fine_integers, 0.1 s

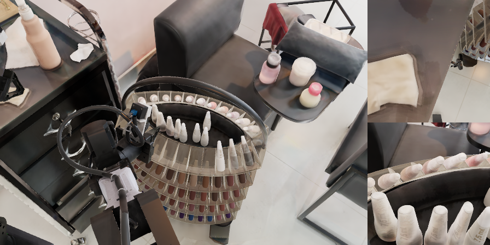R 383 -13 820, 91 -16 -38, -16 -99 3, 25. L 278 281 997, 45 1 -89, 2 -100 0, 92. Camera 6 -242 1522, 51 19 -84, 35 -94 0
38323,-1269,82031,25107,-1800,16745,2495,27781,28055,99653,-30469,-306,-7311,9180

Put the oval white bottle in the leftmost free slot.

39244,-390,82253,24626,-2311,17170,2390,27782,28056,99657,-30468,-306,-7314,9180
